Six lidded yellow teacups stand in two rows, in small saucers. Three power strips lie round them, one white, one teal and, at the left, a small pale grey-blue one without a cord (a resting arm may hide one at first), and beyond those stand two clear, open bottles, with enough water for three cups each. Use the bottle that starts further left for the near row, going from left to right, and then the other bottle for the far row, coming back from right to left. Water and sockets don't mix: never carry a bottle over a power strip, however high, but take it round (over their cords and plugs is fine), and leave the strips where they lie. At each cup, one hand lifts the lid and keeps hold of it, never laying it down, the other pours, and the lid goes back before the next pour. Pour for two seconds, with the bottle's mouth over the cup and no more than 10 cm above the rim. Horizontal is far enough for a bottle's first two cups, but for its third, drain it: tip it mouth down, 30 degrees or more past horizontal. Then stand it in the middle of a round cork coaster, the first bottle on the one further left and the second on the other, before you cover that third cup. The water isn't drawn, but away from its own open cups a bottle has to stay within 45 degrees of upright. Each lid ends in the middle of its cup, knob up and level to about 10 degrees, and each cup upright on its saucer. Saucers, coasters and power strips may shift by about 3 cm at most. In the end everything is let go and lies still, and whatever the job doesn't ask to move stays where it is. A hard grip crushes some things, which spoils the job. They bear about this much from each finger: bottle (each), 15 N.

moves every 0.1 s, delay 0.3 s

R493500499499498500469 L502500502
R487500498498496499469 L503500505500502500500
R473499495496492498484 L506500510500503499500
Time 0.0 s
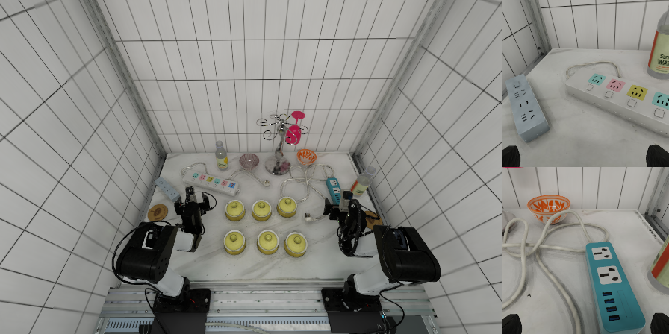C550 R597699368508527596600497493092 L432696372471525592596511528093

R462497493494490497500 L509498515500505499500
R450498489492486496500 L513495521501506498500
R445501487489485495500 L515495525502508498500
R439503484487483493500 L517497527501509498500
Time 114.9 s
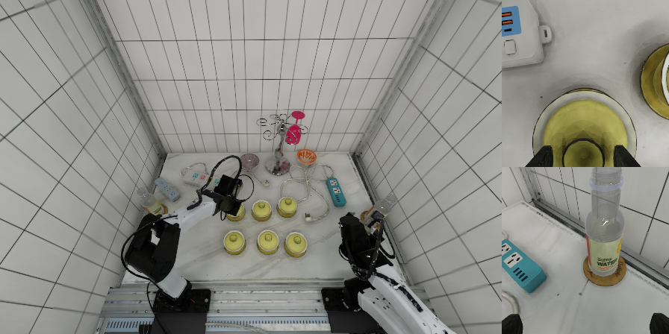C550 R609686335564539566569508428091 L480704363520588542590501456045

L500495500500500500517
L500490500500500500517
L499479499500500500509
L499468499
L497457496
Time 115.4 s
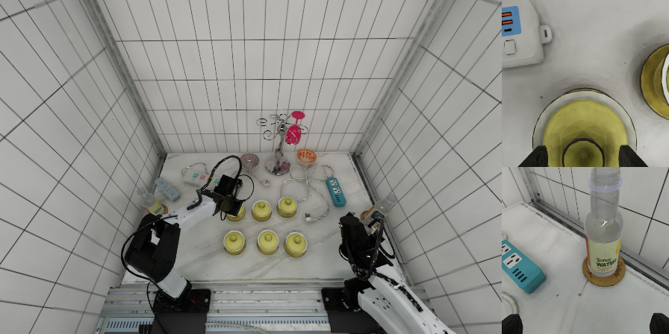C550 R610685335564539566569508428091 L480704363520588542590501456057

L495451491502499500500
L490451483
L487454478
L484462473499498500500
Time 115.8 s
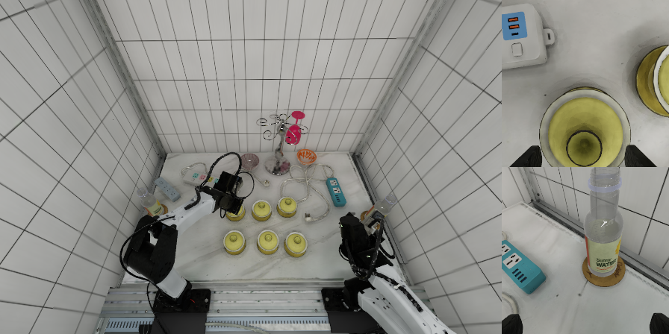C550 R610685335564539566569508428091 L480698363520589541590501456061

L482468471
L481474470
L481478469
L481484467499498500500
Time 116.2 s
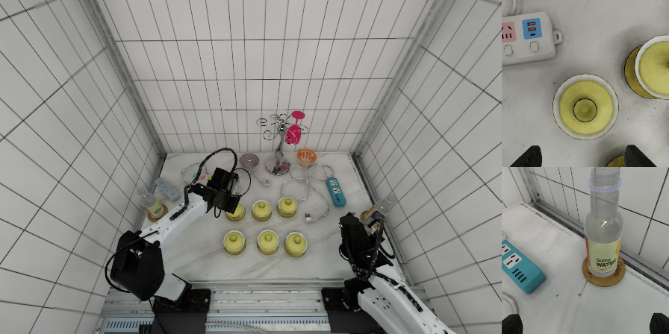C550 R610685335564539566569508428091 L477686357520588543590501456061

L481491466
L482496468498498501500
L483497470
L485498474
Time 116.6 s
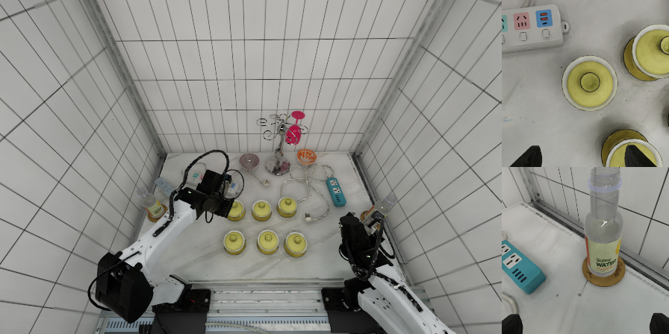C550 R610685335564539566569508428091 L472680350520588544591501458061

L486498477
L489498482
L492498486499499500500
L495498490
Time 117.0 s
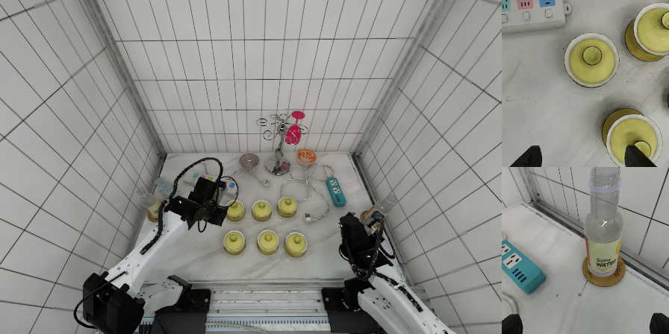C550 R610685335564539566569508428091 L467679342519588544591501459061

L496499492
L497498494
L497498494
L498497494
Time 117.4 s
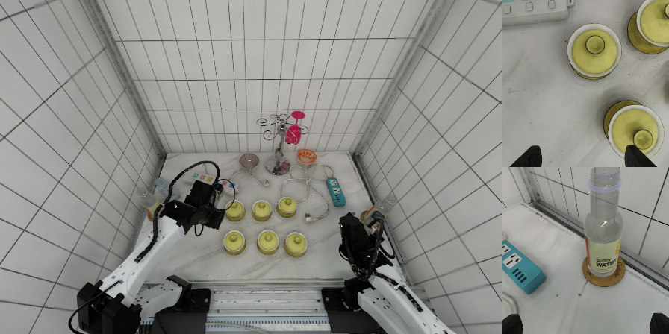C550 R610685335564539566569508428091 L465679339518588543591501459061

L498497494
L498498495
L499499497
hold
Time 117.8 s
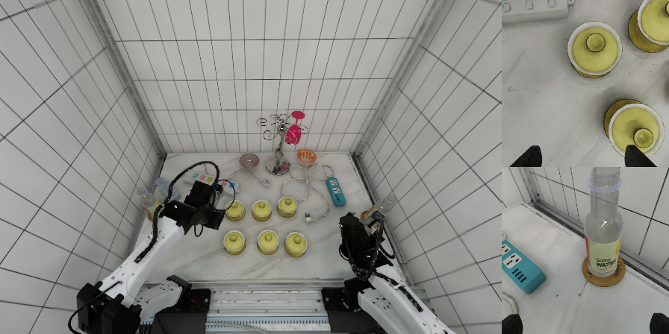C550 R610685335564539566569508428091 L465679339518588543591501460061

hold
hold
hold
hold
